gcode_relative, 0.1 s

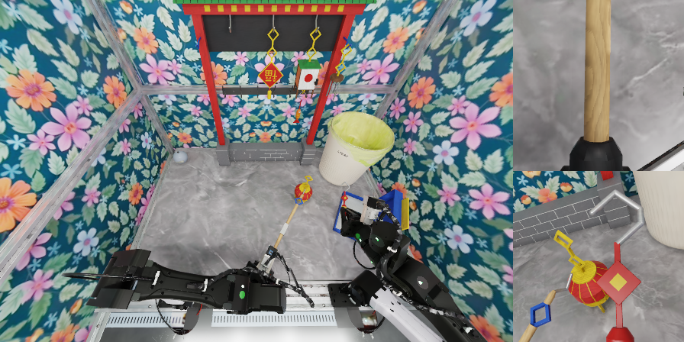R 225 -250 232, 93 10 -36, -1 -96 -29, 14. L 76 28 88, 54 -32 -77, -52 -86 -1, 24. Camera -46 62 799, 62 0 -78, 0 -100 0

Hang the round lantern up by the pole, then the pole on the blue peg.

T1 G91 G1 X0.0 Y0.0 Z0.0 A0.0 B0.0 C0.0 S0.0
T2 G91 G1 X0.8 Y1.7 Z0.3 A0.0 B0.0 C0.0 S0.0
